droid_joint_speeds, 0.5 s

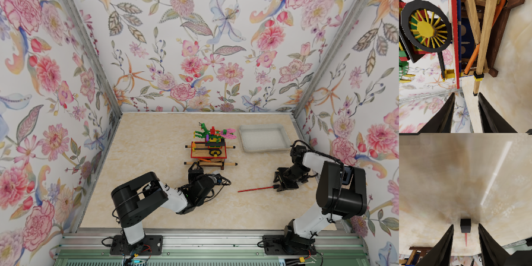R joints -14 96 52 -51 -15 68, 247 -321 16, -2 27 -96, -99 -12 -1, 40. L joints -58 101 33 38 -56 62, 308 72 87, 96 3 -28, -28 -3 -96, 39. Camera -137 60 876, 64 -1 -77, 0 -100 1

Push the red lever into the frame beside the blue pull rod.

[-0.01, 0.01, 0.00, 0.00, -0.01, 0.00, 0.96, 0.00, 0.00, 0.00, 0.00, 0.00, 0.00, 0.57]
